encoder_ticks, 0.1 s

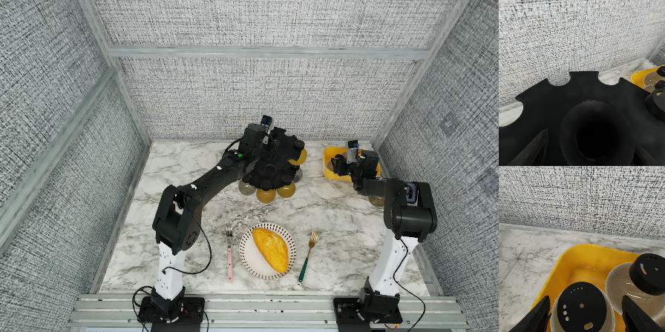R joints -8 118 66 26 -15 -7, 558 -333 101, 90 15 -42, 16 -99 0, 68. L joints -32 116 99 -8 -5 -4, 519 -6 246, 81 -41 -42, -44 -90 3, 67. Camera -126 66 888, 63 0 -77, 0 -100 0
1961,3394,2804,2348,1873,1972,68,1689,3365,3172,1958,1995,2002,67

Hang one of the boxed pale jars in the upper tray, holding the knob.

1963,3396,2809,2349,1873,1974,68,1733,3375,3183,1963,2183,2103,68
